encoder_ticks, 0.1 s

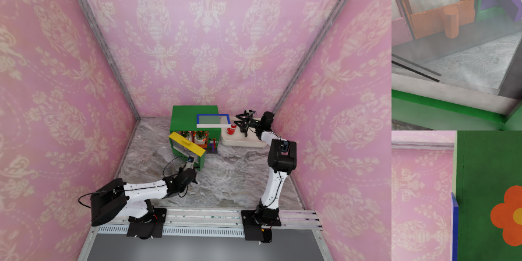R joints -8 125 88 36 -78 86, 535 -218 229, 35 94 -2, 2 -3 -100, 56. L joints -60 74 28 8 -34 -23, 246 72 106, 80 -28 -53, -33 -94 0, 19. Camera -100 40 889, 63 2 -78, 2 -100 0
1952,3475,3050,2458,1162,3026,56,1370,2894,2362,2138,1661,1783,19

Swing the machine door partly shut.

1960,3509,3100,2485,1143,3091,56,1368,2896,2365,2140,1648,1785,16
